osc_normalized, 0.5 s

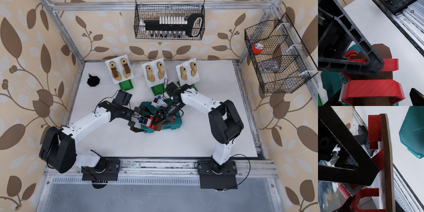R 187 9 164, -52 72 -46, 17 -44 -88, 41. L 199 52 154, -11 -79 -60, -88 36 -31, 89. Camera -122 -27 947, 47 3 -88, 1 -100 -2

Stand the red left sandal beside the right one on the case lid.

[0.000, 0.000, 0.000, 0.000, 0.000, 0.000, 1.00, -0.003, 0.002, -0.001, 0.002, -0.002, -0.004, -0.88]
